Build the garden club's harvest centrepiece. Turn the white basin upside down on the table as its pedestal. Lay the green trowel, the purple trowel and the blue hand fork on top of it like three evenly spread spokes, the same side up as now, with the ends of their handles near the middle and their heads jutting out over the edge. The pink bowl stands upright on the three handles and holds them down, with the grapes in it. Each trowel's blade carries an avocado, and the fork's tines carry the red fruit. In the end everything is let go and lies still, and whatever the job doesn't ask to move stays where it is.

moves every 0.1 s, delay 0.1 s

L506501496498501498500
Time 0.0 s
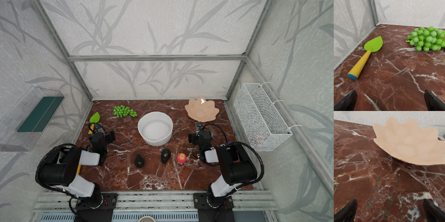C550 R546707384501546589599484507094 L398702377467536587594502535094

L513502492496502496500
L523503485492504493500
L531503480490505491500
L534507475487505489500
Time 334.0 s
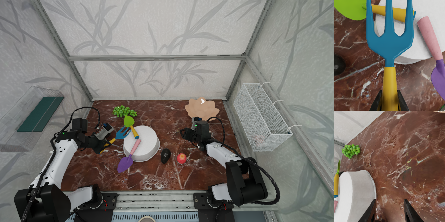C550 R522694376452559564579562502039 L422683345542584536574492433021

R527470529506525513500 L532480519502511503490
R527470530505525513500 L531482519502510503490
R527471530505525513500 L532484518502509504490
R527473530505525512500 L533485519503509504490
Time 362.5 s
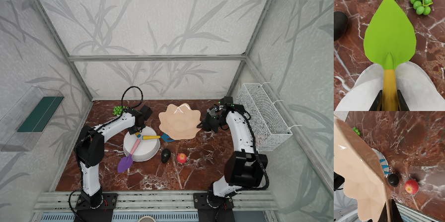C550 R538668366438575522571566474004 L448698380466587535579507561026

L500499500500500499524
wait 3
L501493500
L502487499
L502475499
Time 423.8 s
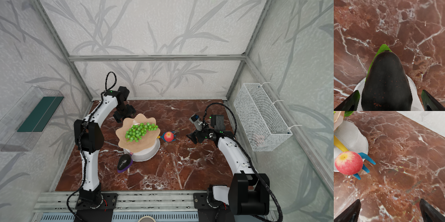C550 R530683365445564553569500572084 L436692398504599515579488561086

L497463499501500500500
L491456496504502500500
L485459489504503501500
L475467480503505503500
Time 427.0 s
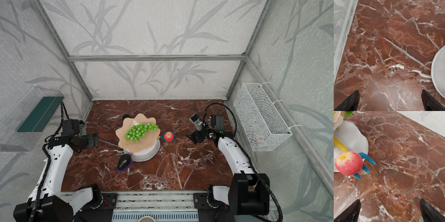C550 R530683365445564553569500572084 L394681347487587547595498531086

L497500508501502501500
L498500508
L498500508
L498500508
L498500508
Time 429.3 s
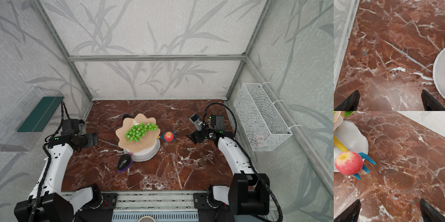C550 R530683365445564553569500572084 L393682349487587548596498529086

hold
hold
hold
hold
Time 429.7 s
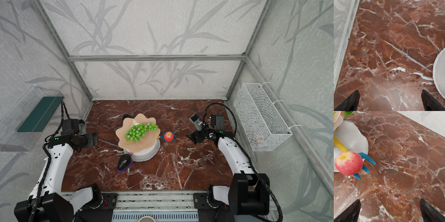C550 R530683365445564553569500572084 L393682349487587548596498529086

done
